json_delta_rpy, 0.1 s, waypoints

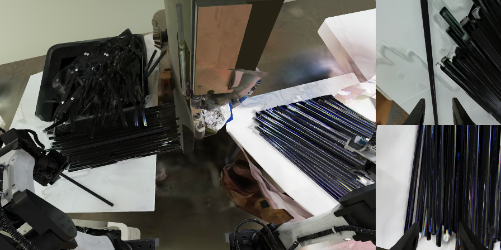R 205 -549 139, 29 18 -94, 73 -68 10, 50. L 272 442 72, 9 8 -99, 82 -57 3, 35. Camera 54 12 798, 45 -3 -89, -7 -100 0

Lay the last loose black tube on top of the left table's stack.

{"right": {"position": {"x": 0.0, "y": -0.2, "z": -0.4}, "rotation": {"roll": -0.8, "pitch": 0.0, "yaw": 0.2}}, "left": {"position": {"x": -15.8, "y": -2.8, "z": -5.3}, "rotation": {"roll": -0.2, "pitch": 1.6, "yaw": 1.6}}}
